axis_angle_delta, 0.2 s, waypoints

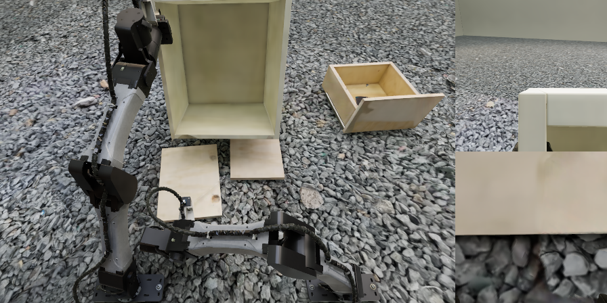R 154 137 40, 49 4 -87, 8 -100 0, 92. L 617 210 483, 100 -1 9, -1 -100 1, 13. Camera -84 7 828, 57 1 -82, 0 -100 -2

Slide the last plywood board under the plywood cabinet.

right position: 0.8 0.0 -1.8; rotation: 0.16 0.96 0.24 2.3; gripper: 9.3
left position: 0.0 0.1 -0.2; rotation: 0.39 0.92 -0.10 0.6; gripper: 0.0
